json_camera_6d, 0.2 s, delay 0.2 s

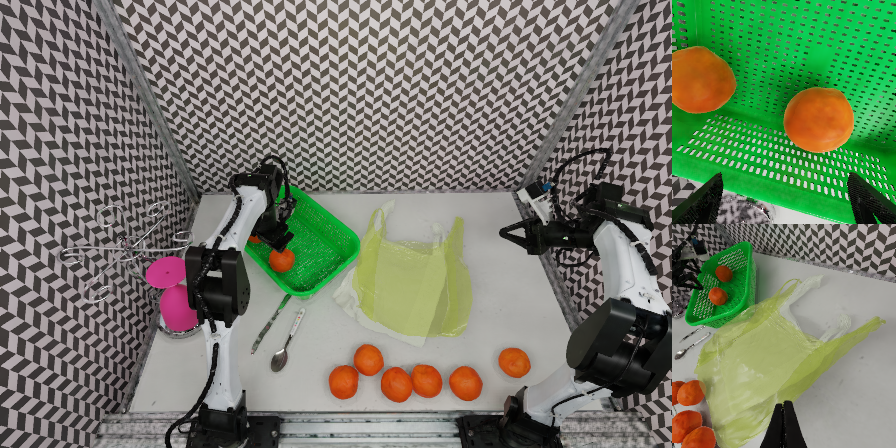R 391 21 802, -66 0 75, 73 -26 64, 0. L -188 48 962, -9 54 84, 83 50 -24, 89. Camera 903, -1 -63 -78
{"right": {"position": [0.391, 0.021, 0.802], "rotation": [-0.194, -0.966, -0.169, 0.726, -0.257, 0.638], "gripper": 0.000}, "left": {"position": [-0.188, 0.048, 0.962], "rotation": [0.548, -0.677, 0.491, 0.832, 0.502, -0.236], "gripper": 0.089}}

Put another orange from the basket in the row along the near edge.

{"right": {"position": [0.392, 0.021, 0.802], "rotation": [-0.194, -0.967, -0.168, 0.726, -0.256, 0.638], "gripper": 0.000}, "left": {"position": [-0.162, 0.082, 0.988], "rotation": [0.481, -0.755, 0.447, 0.876, 0.395, -0.276], "gripper": 0.090}}
